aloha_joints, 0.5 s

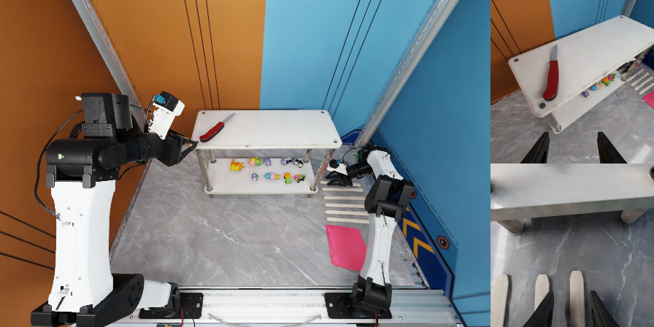R joints -18 153 138 -85 -43 -107, 483 -339 28, 8 70 -71, 99 -10 1, 36. L joints -2 85 124 -76 29 19, 320 214 443, 68 -51 -52, -59 -81 1, 47. Camera -53 58 797, 64 0 -77, 0 -100 -1
[-0.033, 1.481, 2.167, -1.332, 0.502, 0.332, 0.49, -0.317, 2.678, 2.412, -1.492, -0.758, -1.866, 0.38]

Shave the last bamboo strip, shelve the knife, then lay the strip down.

[-0.035, 1.475, 2.169, -1.326, 0.498, 0.330, 0.50, -0.337, 2.452, 2.173, -1.461, -0.757, -1.895, 0.50]
